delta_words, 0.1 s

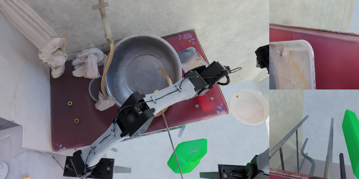R 396 743 394, -5 98 19, 24 20 -95, 0. L 184 822 412, 17 75 64, 33 57 -75, 46. Camera 855, -13 91 39, 99 14 0

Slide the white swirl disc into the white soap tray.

R right 0 tipaway 0 L right 2 down 8 away 7 tipaway 0 close 1
